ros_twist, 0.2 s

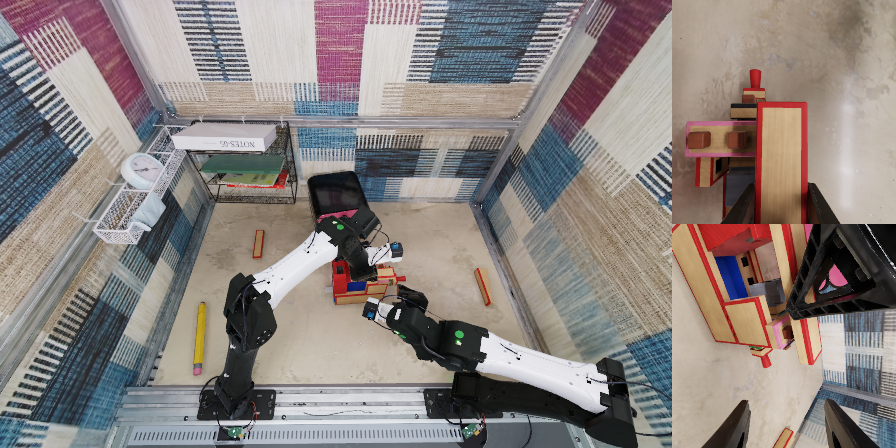R 220 -129 193, 84 11 -53, 54 -18 82, 53. L 299 -66 182, 2 -49 -87, -100 -6 1, 31. Camera -105 47 911, 63 -1 -78, -1 -100 1

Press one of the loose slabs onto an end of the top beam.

right_twist: {linear: {x: 0.000, y: 0.000, z: 0.000}, angular: {x: 0.00, y: 0.00, z: 0.00}}
right_gripper: {position: 0.053}
left_twist: {linear: {x: 0.000, y: 0.000, z: 0.000}, angular: {x: 0.00, y: 0.00, z: 0.00}}
left_gripper: {position: 0.000}
